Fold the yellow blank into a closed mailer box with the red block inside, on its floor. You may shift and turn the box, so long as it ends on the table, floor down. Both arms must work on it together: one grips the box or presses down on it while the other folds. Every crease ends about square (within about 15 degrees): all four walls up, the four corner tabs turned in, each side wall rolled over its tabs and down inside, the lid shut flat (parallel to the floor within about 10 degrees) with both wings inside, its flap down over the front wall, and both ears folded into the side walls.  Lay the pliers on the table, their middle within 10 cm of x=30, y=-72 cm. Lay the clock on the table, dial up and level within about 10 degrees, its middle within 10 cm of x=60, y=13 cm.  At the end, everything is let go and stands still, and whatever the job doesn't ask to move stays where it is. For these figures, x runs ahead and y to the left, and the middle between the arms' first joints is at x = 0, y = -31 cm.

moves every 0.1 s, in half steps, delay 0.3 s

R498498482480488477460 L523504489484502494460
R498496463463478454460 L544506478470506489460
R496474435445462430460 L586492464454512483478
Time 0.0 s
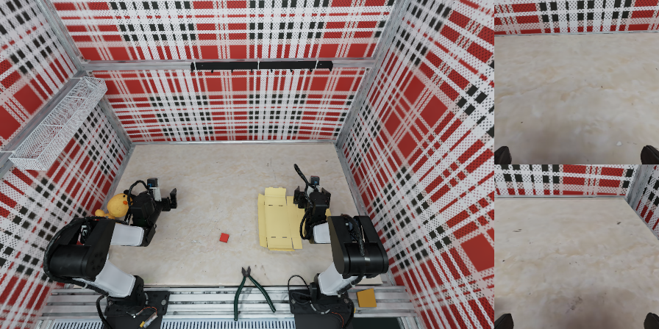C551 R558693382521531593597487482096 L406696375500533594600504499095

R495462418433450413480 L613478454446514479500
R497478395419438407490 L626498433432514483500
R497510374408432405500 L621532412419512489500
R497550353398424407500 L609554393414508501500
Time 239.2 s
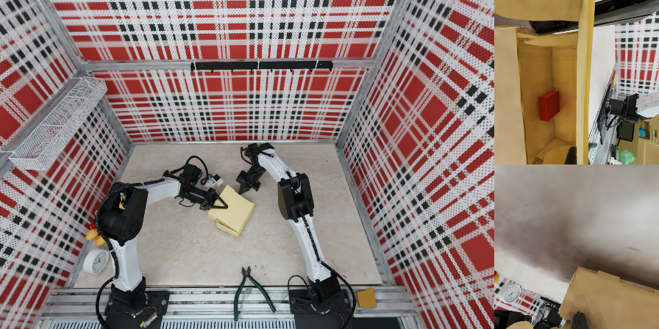C551 R481706380450580468584537461000 L473696356590540482537409481002

hold
R515474510505500497500 L499502499500500500528
R530448521514500494500 L499500499500500500528
R550432515527510481500 L500496500500500497520
R572428503538518472500 L503490503
R573432466543526461500 L482476505501504496500
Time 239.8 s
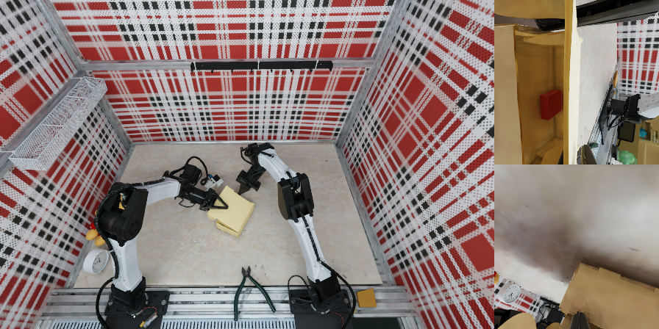C551 R482704381451582471585537462000 L472697355589542482539410482029

R557428454552528460500 L462464506500508494500
R525452442549524460500 L440452522501506496500
R496476429540520464500 L426452536500504497500
R482506439525512472500 L430462537506500514500
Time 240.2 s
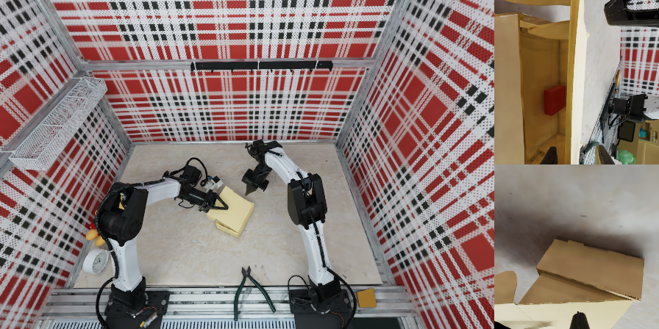C551 R493696374464592485587527459000 L471696354588543480540410483029

R487520451514508478500 L441470533510498531500
R498514485509508487500 L479476521523496552500
R507502504509508492500 L508472518535494569500
R506490514510506498500 L528476501533498559500
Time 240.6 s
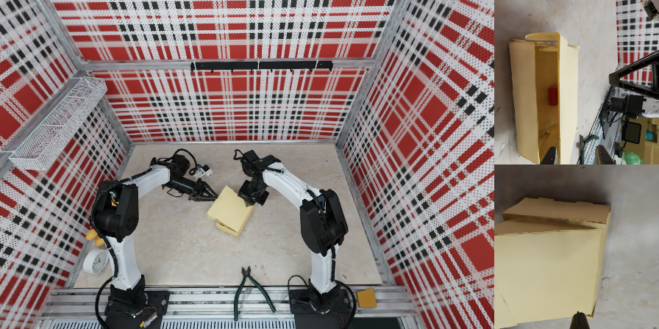C551 R491695358479598496590518461000 L460688363587548485544413478029

R503488511508504500500 L538480494525504544500
R503488508508502500500 L514496502513498525500
R503488505507502501500 L497506513505494515500
R503490505506502500500 L490504515503494508500
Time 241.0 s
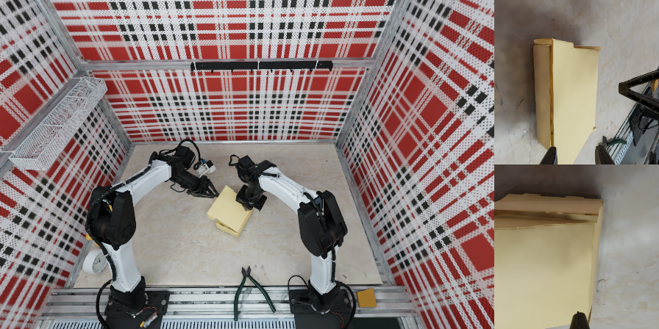C551 R491696358482598498590515459000 L465683361570571491564432464029

R502492504 L495500512
L498496511
L499496510
L500494508
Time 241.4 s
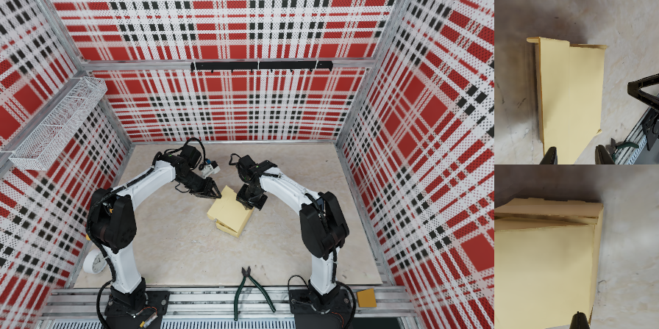C551 R492695359483598501589516458000 L465685361565576493569437464029

L500494508
L500496506
L499498504
hold
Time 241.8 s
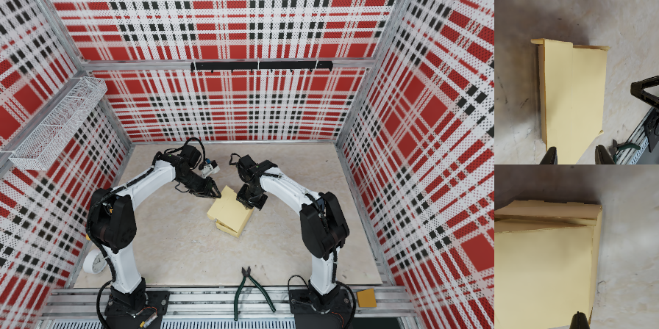C551 R492695359483599501589516458000 L465684362565576494570438464029

hold
R493516507503500503500 L502508504500500500470
R490536515504500504500 L504516504501500499470
R492550512 L507522504501500499488
